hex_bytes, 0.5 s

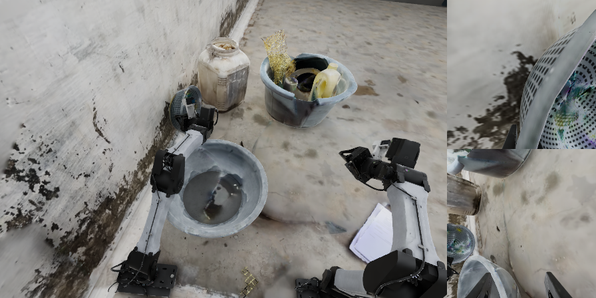R 453 604 468, -19 61 77, 59 70 -41, 51. L -195 694 771, -80 15 58, 59 34 73, 11. Camera 895, 2 77 64, 100 -3 0

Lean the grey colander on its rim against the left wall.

8048007FF8008008007278047FA7FC8087F57F7FFF
